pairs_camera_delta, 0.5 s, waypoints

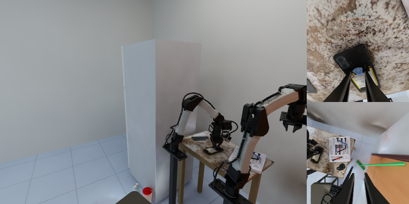R 730 147 785, 29 79 53, 74 17 -65, 23. L 486 351 1153, 2 97 24, 7 23 -97, 30. Camera 648, 0 -97 -24

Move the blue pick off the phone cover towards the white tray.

R: rotation rx=+0.1 ry=-0.1 rz=+0.0 | L: position x=-2 y=+9 z=+1 rotation rx=+0.0 ry=-0.5 rz=+1.8 grip=+1
